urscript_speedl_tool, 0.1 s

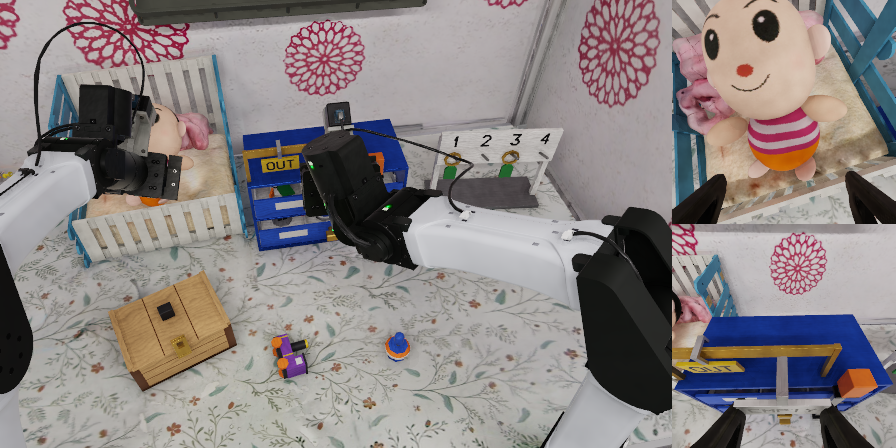R -5 525 563, -15 39 91, 99 1 16, 57. L -311 590 618, -8 73 68, 99 14 -4, 91. Camera 745, 0 76 66, 100 0 0

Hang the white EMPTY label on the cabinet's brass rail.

speedl(in_tool([0.002, 0.008, 0.014, -0.01, 0.02, 0.04]), a=5) # right
rq_move(133) # right
speedl(in_tool([0.000, 0.000, 0.000, 0.00, 0.00, 0.00]), a=5) # left
rq_move(1) # left
